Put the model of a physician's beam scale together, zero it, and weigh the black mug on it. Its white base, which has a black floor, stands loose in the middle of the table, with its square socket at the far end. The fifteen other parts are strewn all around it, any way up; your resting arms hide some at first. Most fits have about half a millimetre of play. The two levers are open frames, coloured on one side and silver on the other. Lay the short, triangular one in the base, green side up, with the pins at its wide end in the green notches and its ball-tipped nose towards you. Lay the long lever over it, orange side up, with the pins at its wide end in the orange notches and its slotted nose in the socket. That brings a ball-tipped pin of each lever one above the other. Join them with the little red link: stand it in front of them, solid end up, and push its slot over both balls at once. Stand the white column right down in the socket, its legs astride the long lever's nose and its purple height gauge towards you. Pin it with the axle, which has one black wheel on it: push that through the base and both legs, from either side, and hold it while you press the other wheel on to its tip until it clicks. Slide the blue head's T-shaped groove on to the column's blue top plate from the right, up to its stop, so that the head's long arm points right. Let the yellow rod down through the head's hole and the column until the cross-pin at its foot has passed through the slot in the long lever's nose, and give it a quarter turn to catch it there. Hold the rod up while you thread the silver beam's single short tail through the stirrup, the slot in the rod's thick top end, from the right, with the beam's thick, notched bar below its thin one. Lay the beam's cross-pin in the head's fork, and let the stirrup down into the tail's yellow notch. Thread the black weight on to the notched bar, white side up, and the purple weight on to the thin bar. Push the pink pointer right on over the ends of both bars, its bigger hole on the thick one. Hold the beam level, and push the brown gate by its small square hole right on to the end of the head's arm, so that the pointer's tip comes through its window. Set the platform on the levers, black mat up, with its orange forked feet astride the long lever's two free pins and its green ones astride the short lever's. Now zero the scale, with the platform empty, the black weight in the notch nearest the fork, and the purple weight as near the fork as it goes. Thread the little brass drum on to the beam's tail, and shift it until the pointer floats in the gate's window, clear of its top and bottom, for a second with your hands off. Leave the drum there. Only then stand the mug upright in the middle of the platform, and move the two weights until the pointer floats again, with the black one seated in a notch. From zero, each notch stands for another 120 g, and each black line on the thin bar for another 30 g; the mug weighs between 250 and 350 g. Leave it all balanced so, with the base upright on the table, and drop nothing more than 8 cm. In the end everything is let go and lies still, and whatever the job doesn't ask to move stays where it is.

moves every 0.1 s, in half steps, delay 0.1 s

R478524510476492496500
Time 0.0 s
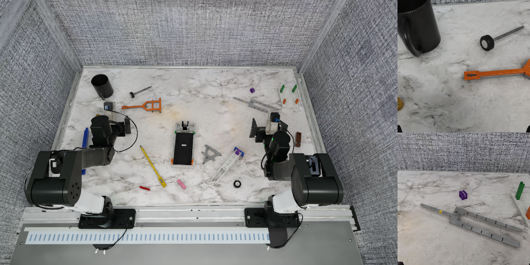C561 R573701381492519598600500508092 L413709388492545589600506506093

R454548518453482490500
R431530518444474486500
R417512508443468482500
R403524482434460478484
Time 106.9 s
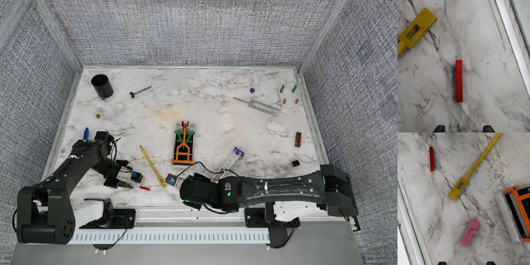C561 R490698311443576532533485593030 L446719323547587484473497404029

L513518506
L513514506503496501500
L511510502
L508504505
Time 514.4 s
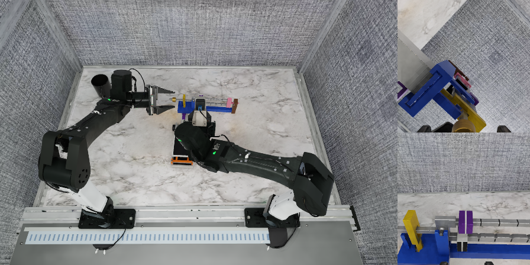C561 R506666369498521598600501502028 L482678382595524520502431573050

R492490505
R492488505
R492490505
R492490505
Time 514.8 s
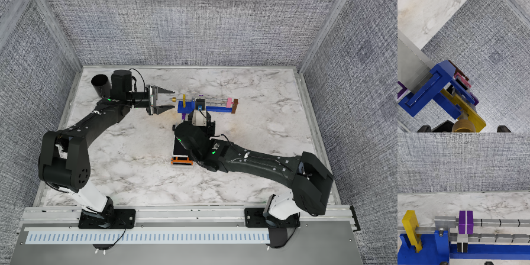C561 R505666369498521598600502502028 L482678382595524520502431573050

R494492506
R498496504
hold
hold
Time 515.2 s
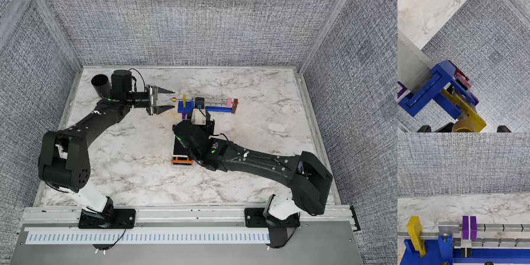C561 R505665370497520598600503502028 L482678382595524520502431573050

hold
R499502510
R500502522
R502506532498502501500
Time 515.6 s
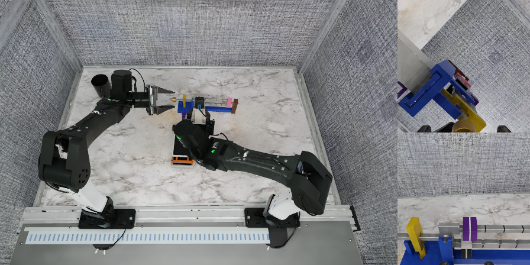C561 R505665371497520598600503502028 L482678382595524520502431573050

R503506534
R501504521
R498502508
hold
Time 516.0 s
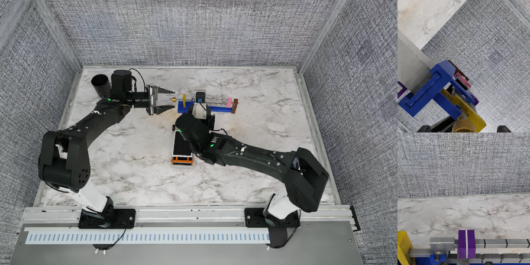C561 R506666376499520598600503500028 L482678382595524520502431573050

hold
R498502504
R498502508
R499502510
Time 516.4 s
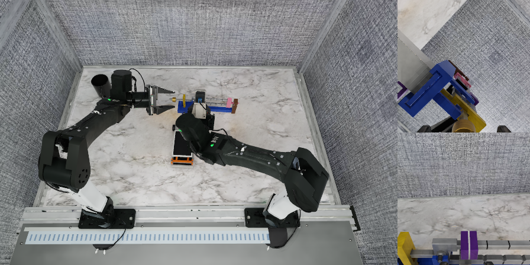C561 R505666376498520598600503501028 L482678382595524520502431573050

R500502512
R501500509
R500500507
R499500506
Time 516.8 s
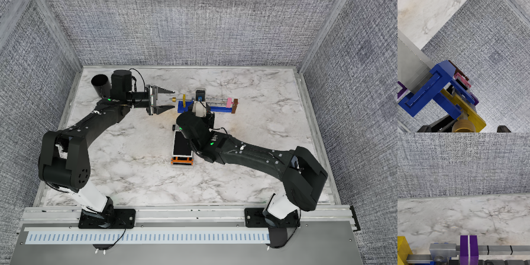C561 R505666378498520598600503501028 L482678382595524520502431573050

R499500506
R499500506
R500500504
R499500506
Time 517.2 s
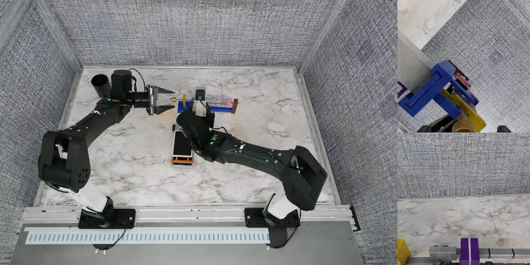C561 R505666378498520598600503501028 L482678382595524520502431573050

R499500506
R499502506
R502502506
R500502504
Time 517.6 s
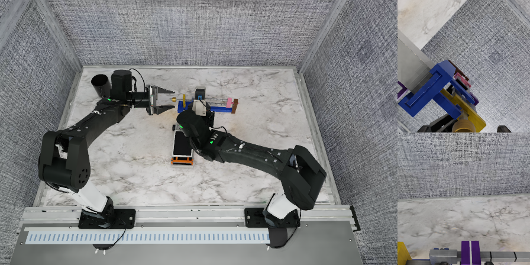C561 R505666379498520598600503501028 L482678382595524520502431573050

R500502504
R497502502
R497500502
hold
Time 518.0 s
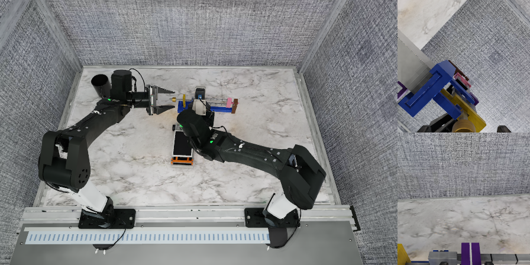C561 R505667380498520598600503501028 L482678382595524520502431573050

R496500500
hold
hold
R497500499
